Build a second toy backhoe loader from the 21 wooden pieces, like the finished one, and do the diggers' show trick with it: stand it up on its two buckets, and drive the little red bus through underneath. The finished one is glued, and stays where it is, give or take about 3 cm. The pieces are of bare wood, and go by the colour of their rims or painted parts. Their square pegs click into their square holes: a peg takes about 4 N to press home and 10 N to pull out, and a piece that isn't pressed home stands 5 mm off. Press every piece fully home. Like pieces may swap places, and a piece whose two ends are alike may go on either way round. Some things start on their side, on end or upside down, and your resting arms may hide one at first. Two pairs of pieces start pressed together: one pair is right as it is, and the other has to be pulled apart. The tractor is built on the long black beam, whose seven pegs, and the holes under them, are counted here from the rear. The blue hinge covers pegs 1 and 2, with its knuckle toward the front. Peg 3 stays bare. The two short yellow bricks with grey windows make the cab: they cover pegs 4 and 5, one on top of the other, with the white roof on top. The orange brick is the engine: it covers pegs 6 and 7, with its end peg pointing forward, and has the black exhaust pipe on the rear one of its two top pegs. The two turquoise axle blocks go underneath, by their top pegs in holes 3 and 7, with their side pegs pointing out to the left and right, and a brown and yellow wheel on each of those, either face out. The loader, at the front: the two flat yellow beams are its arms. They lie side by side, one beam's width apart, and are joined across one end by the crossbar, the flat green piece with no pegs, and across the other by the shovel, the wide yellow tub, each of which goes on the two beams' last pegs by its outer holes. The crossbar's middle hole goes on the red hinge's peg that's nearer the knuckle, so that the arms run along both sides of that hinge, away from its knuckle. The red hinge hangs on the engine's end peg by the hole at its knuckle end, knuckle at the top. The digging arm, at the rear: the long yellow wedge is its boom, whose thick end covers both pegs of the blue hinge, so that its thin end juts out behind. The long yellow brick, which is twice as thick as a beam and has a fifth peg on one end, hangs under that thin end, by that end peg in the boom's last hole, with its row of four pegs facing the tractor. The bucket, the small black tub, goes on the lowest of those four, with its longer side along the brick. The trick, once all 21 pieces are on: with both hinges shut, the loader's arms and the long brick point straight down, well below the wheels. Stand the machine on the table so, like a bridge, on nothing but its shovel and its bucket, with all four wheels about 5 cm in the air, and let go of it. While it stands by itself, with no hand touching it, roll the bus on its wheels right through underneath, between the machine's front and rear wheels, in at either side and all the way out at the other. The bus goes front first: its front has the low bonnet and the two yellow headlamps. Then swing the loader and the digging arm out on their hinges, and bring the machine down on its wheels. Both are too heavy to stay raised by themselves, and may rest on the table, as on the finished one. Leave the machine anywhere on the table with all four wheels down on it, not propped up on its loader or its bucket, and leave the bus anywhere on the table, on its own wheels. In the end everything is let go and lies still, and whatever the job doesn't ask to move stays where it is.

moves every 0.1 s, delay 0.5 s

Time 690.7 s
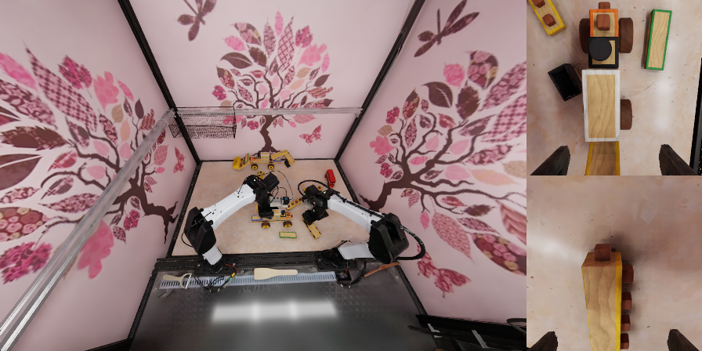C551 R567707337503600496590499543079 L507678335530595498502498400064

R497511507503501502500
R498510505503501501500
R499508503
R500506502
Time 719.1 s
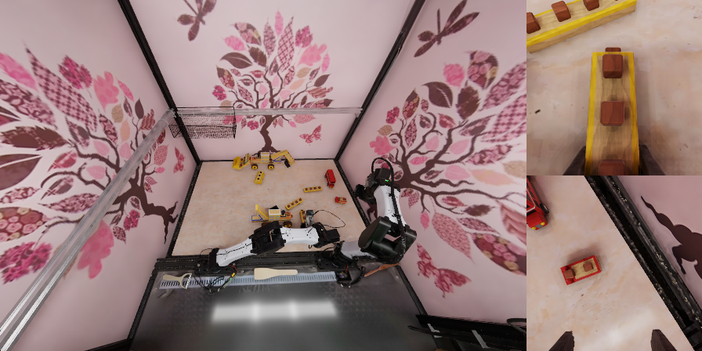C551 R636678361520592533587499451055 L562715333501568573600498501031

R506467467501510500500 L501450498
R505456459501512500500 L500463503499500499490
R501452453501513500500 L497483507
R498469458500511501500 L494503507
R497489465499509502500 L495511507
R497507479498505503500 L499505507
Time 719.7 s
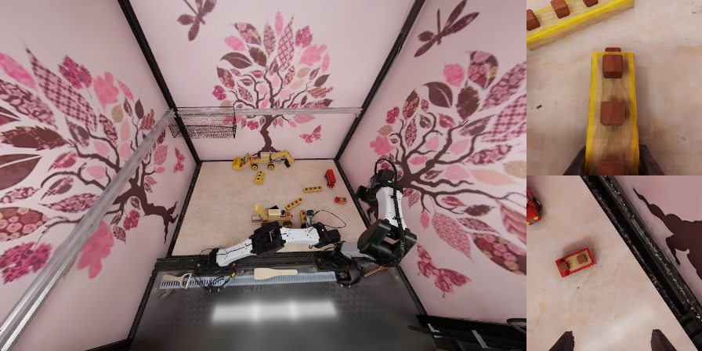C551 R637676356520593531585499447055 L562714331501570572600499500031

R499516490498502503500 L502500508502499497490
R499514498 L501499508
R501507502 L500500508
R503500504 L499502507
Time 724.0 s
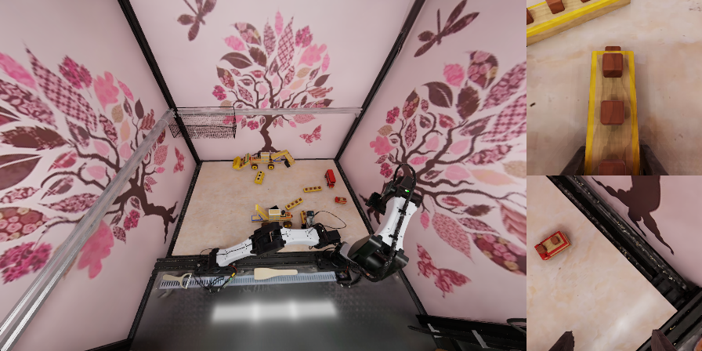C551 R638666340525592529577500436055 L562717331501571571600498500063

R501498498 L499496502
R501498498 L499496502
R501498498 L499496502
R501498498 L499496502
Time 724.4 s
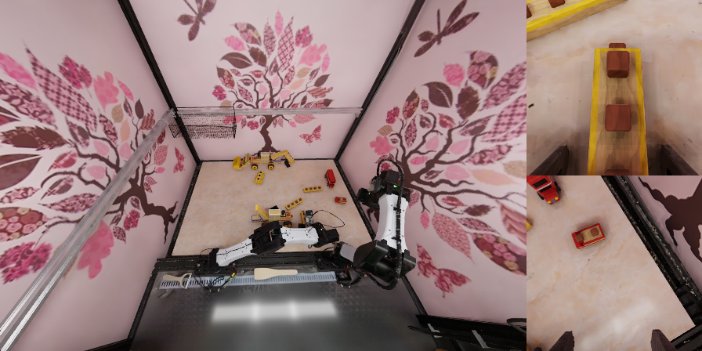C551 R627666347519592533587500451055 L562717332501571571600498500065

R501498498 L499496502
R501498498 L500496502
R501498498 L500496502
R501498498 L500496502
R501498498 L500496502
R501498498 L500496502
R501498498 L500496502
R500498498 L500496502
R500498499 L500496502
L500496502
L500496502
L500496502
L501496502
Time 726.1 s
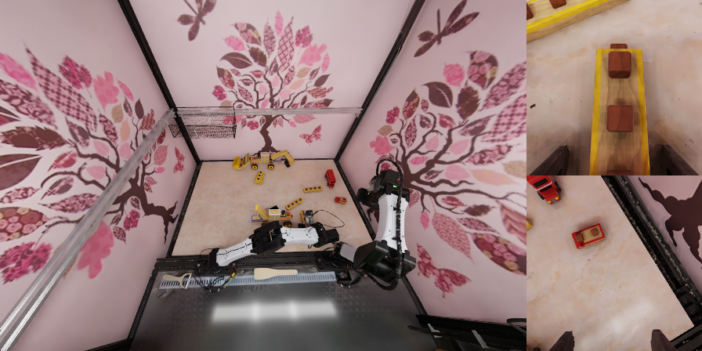C551 R627666347519592533587499451055 L562717332501571571600499500065

L502498500
L502498500
L502498500
L502498500
L502498500
L502498500
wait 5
R493497502500497500500 L500494501
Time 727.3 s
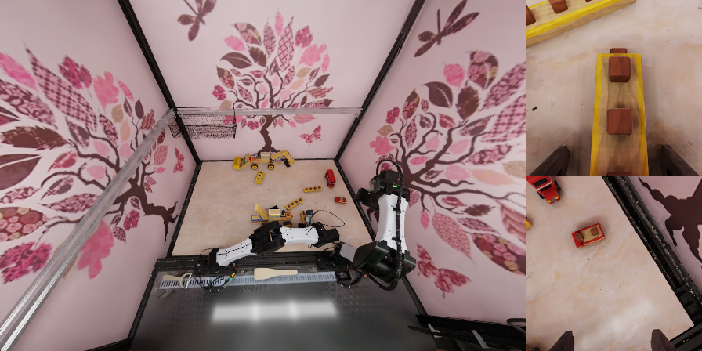C551 R627666347519592533587499451055 L562716332501570571600498501065

R487493504499494500500 L499488501
R473486507499487500500 L498478502
R461482509499482501500 L497470504
R448479506498476501500 L496458505
R441478502497473502500 L495448506
R439479496496472501500 L494450505
R442481490496473501500 L494454503
R455497488495479501500 L494470502
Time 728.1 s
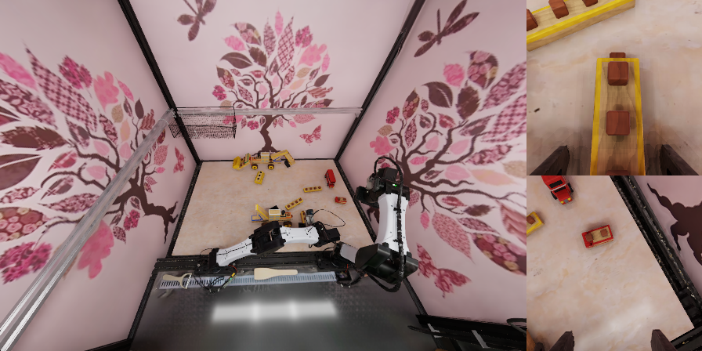C551 R620661350517591537592499460055 L562714332500570571600499501065

R467510489494485501500 L495483501
R482520492495492501500 L496487501
R489524495496496500500 L497488501
R495520498497498500500 L498486501
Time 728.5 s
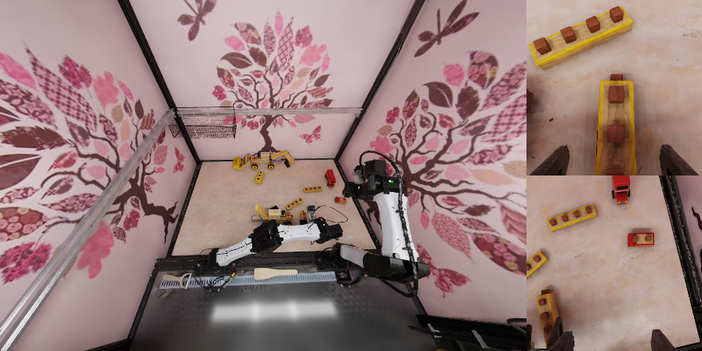C551 R600651351505591542599499490055 L562705334500570571600499501065

R496512503 L498485501
R498507505 L498485501
R498507504 L498485501
R498508503 L498485501
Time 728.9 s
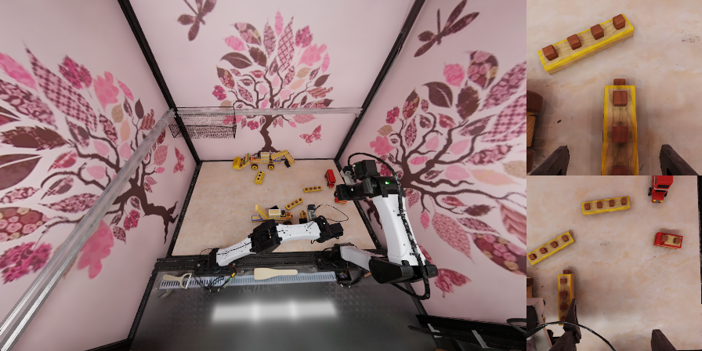C551 R592652348500592540600499502055 L561705334499570571600500501065

R498508503 L498485501
R498508503 L498485501
R498508502 L498486501
R498508502 L499486501
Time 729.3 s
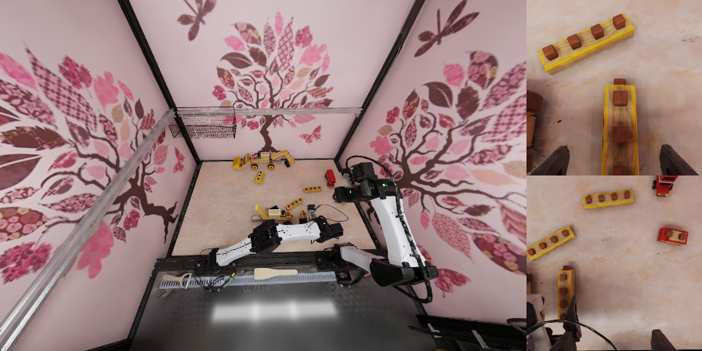C551 R591654347499592539600499503055 L561705334499570571600500501065

R498508502 L499488501
R498508502 L498489501
R498508502 L499489501
R498506502 L499489501
R499503502 L499489501
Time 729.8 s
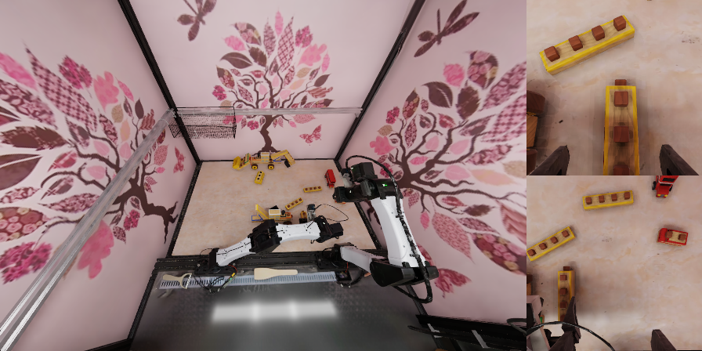C551 R591654347499592539600499503055 L561704334499570571600500501065

R499502502 L499489501
R500502501 L499489501
R500502501 L499490501
L499492500
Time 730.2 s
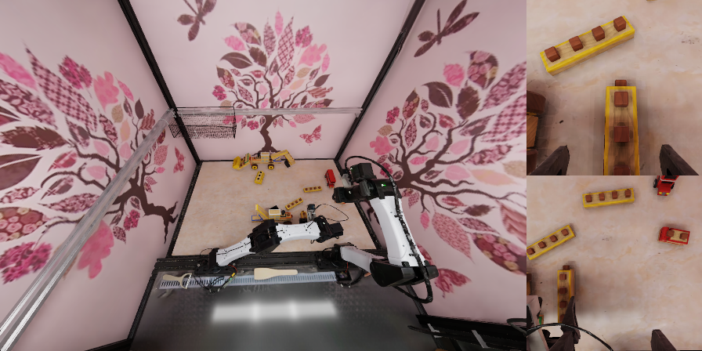C551 R591655347499592538600499504055 L561704334499570571600500501065

L498494500
L498494500
L498494500
L499493500
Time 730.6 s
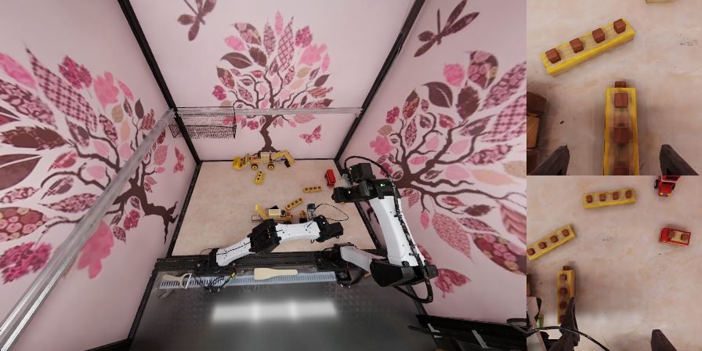C551 R590655347499592539600499504055 L561703334500570571600499501065

L499493500
L499493500
L499493500
L499493500
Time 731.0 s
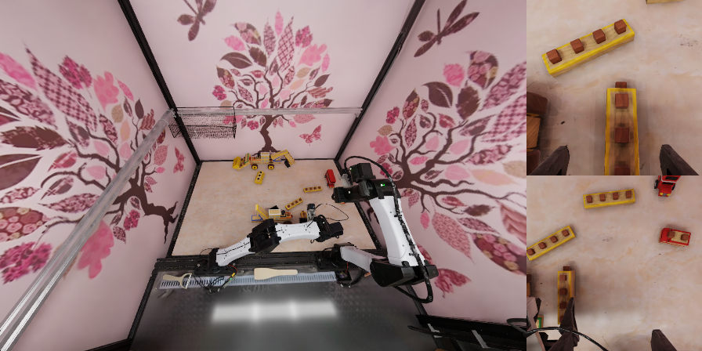C551 R590655347499592539600499504055 L561703334500570571600500501065

L499493500
L500494500
L500496500
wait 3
R500500500500501500489 L496495506499499501500
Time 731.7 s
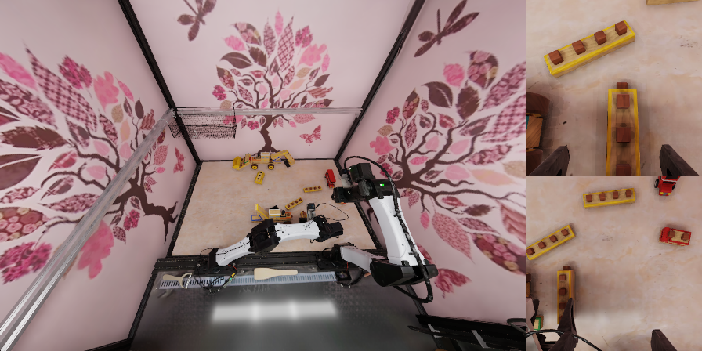C551 R590656348499592538600499504055 L561701334500570571600499501065

R499500500500501501489 L493489511499497501500
R500500500500501501494 L484474522500494500500
L478460530500492498500
R496502503499496500500 L467451539502488495500
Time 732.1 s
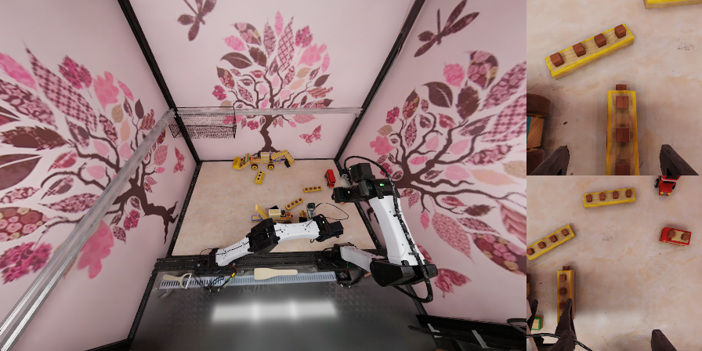C551 R590656348499592538600499504055 L561701334501570572600499501065

R492504506498491500500 L460444545504486492500
R484508512496482500500 L453445547504484492500
R476510517495473500500 L449451548504483494500
R466513521494463501500 L444463545504483496500
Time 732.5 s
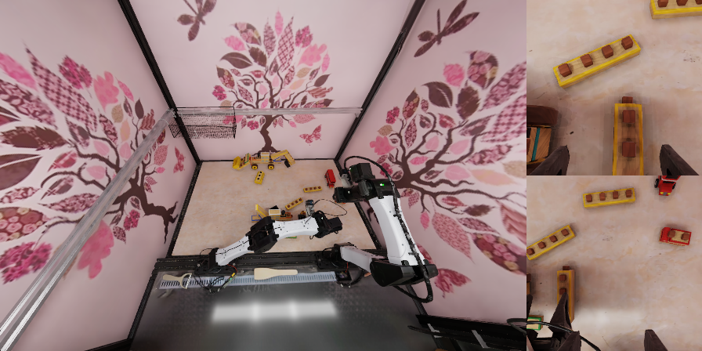C551 R590656348499592538600499504045 L558698339498570572600499504065

R460513524495456503500 L443470544505482495500
R455511525497452505500 L439472540505482496500
R452510524499449507500 L437473539504481497500
R450511521500448509500 L434480537503481498500
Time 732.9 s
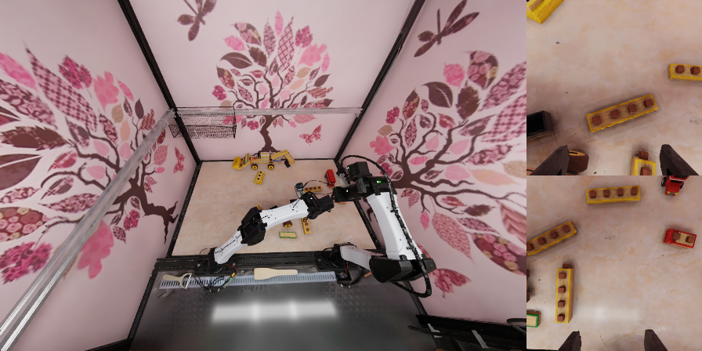C551 R588660350496595532599499515045 L543678356492567573597489521065

R449513518501448511500 L430487534501480500500
R448515515502449513500 L426495528500480500500
R448515512502449514500 L425499523500479501500
R447516509503450517500 L424508517497480502500
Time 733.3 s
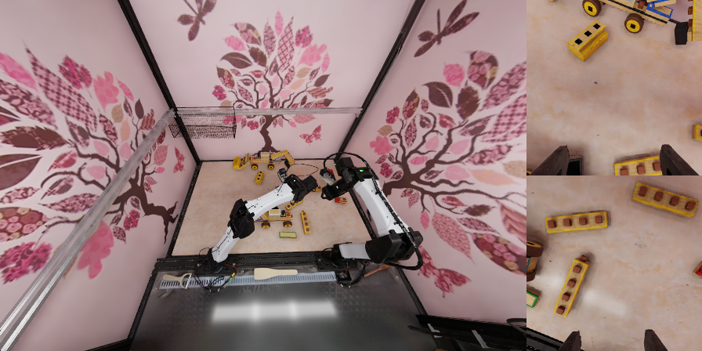C551 R575668357483597518584504554045 L523667371479565573590484540065

R447516507504451519500 L426512514495480503500
R446518503504452521500 L428522508490480504500
R446519501505452523500 L430529504486481505500
R445520499505454525500 L438542498487483503500
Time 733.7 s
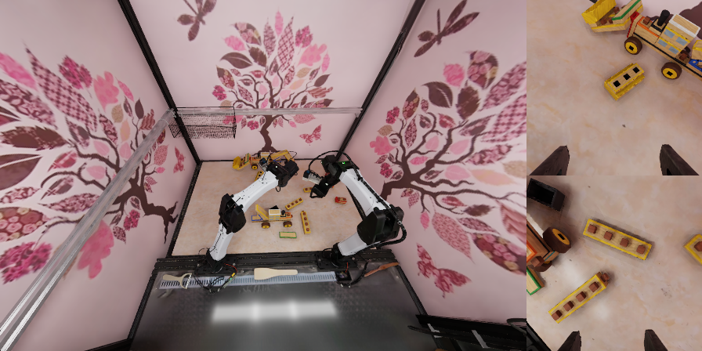C551 R561676361470595503549513586045 L498664382463565567579484559065

R446521496505455527500 L446554495489485502500
R450521493505460527500 L467557495493490500500
R453522490505465527500 L485547501499495496500
R463519488503476521500 L499532506503498495500
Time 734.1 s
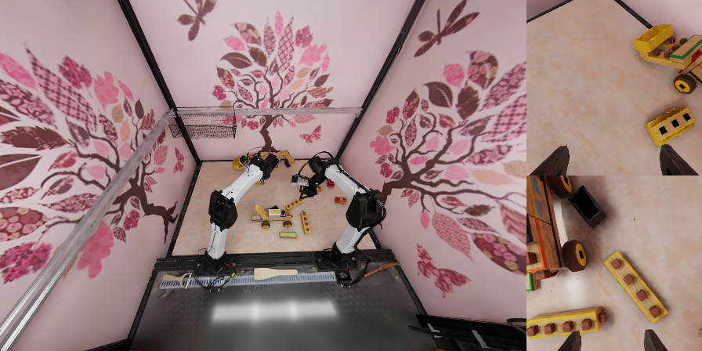C551 R546685363458590487502515599045 L472666387447566553564490576065

R470518488502485516500 L505523507504499494500
R479513488500492511500 L508514507503500495500
R485512487497496507500 L508510504502500496500
R490507490496498505500 L507507502500500497500
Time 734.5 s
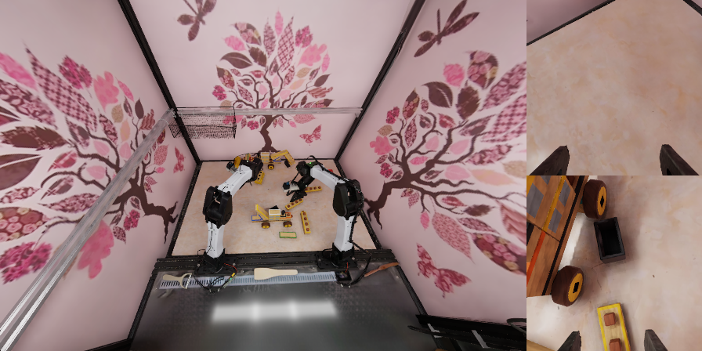C551 R533697362448581471460508592045 L454683384436568536552504585065

R493502490495499504500 L506507500499500497500
R495499490494499503500 L505507499499500497500
R496498488493499503500 L505507499499500497500
R496498487492499503500 L505507499499500497500
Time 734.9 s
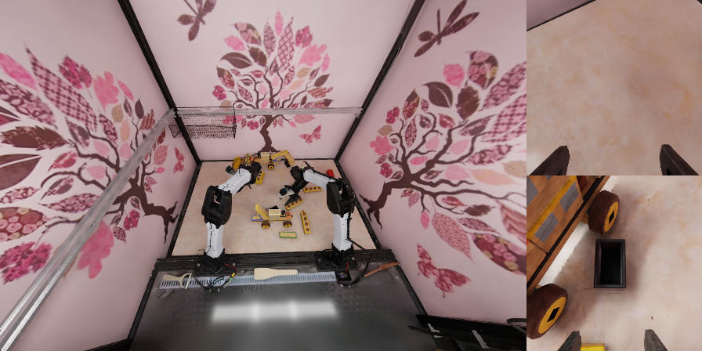C551 R527702360444577469449498586045 L454687385438568538552500585065

R496498487492499502500 L505506499498500497500
R496498487492500502500 L506506499498500497500
R496498488492500502500 L506506499498500498500
R496497488492500502500 L505506499
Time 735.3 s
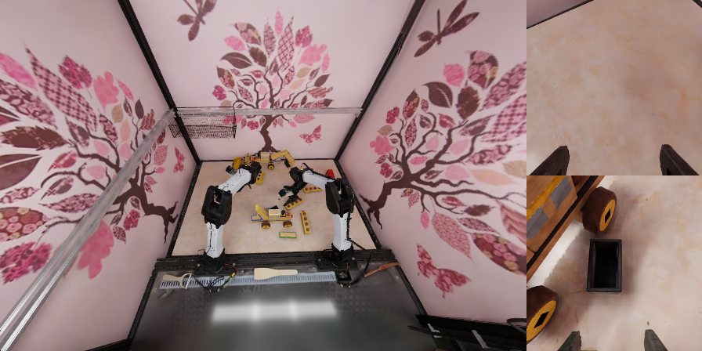C551 R526704361443577470449495586045 L455687386438568539552499585065

R496497487492499502500 L505506499
R497497487492499502500 L505506499
R497497487492499502500 L505506499
R496497487492500502500 L505506499
R497497487492500502500 L505506499
R492498485492501502500 L505506499
R487499482492502502500 L504506499
R485499481492502502500 L503505499
R485496483493503503500 L502504500
R490492488494503503500 L502504501
R494489490495503503500 L502504501
R495486491495502503500 L501503501
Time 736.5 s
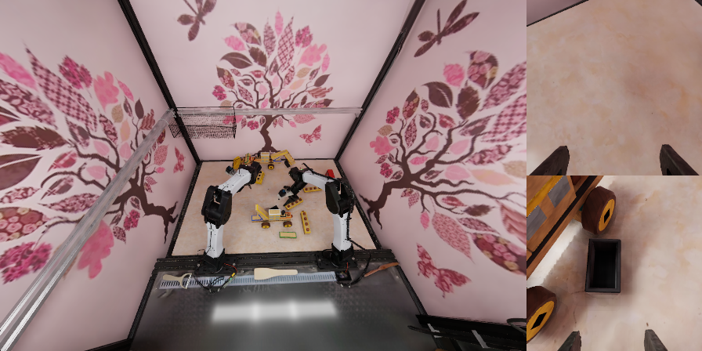C551 R525705360443577470449496586045 L455687385439569538552499585065

R496486490495501503500 L501503501
R496485490495500503500 L502503501
R496485490495500503500 L502503501
R496485489495500503500 L502503501
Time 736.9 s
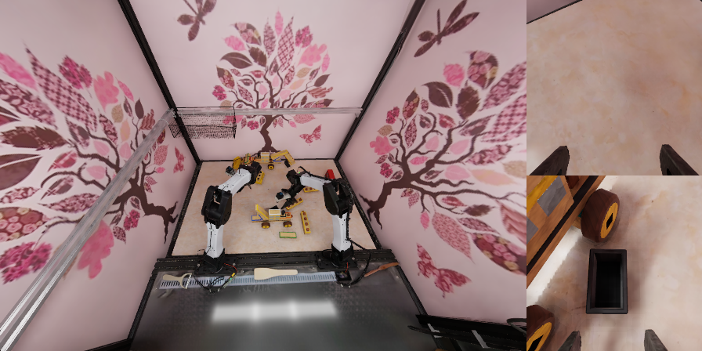C551 R523708358443576470450498587045 L455688385439569538552499585065

R496485490495500503500 L501503501
R496485490495500503500 L502503502
R496485490495500503500 L501503501
R496485490495500503500 L501503501
R496485490495500503500 L501504501
R496486490496500503500 L501504501
R497488493497500502500 L501504501
R498491496 L501504501
